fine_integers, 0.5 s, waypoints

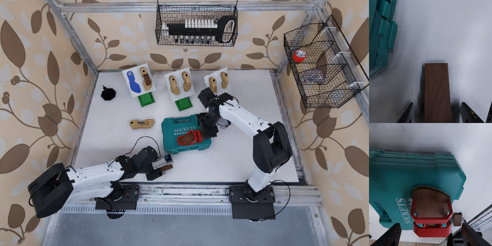R 267 -85 120, -6 30 -95, -97 -24 -1, 74. L 116 111 17, 17 -47 -87, -94 -34 0, 54. Camera -122 -27 947, 47 3 -88, 1 -100 -2
26745,-8522,11963,-22992,18057,3485,7368,11610,11128,1687,22736,-15969,6100,5422

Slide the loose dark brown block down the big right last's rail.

26753,-8516,11964,-22980,18047,3475,7438,11636,11104,1664,22734,-15979,6077,1164
